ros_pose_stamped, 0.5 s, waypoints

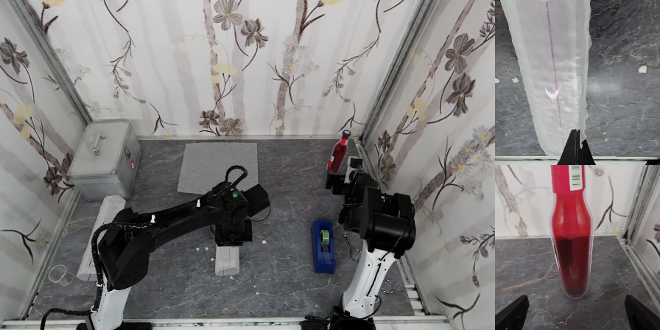R 501 -409 83, 97 -1 -23, -2 -100 -3, 94. L 229 -21 88, -1 -1 -100, 2 -100 1, 2. Camera -120 -48 891, 63 -1 -78, -1 -100 1
right_pose: {position: {x: 0.5010, y: -0.4086, z: 0.0833}, orientation: {x: -0.785, y: 0.016, z: -0.619, w: 0.005}}
right_gripper: {position: 0.0937}
left_pose: {position: {x: 0.2293, y: -0.0211, z: 0.0876}, orientation: {x: 1.000, y: 0.012, z: -0.006, w: 0.006}}
left_gripper: {position: 0.0020}

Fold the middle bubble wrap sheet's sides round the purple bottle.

right_pose: {position: {x: 0.5021, y: -0.4091, z: 0.0944}, orientation: {x: -0.771, y: 0.007, z: -0.637, w: 0.004}}
left_pose: {position: {x: 0.2312, y: -0.0200, z: 0.0862}, orientation: {x: 1.000, y: 0.012, z: -0.001, w: 0.001}}
left_gripper: {position: 0.0000}
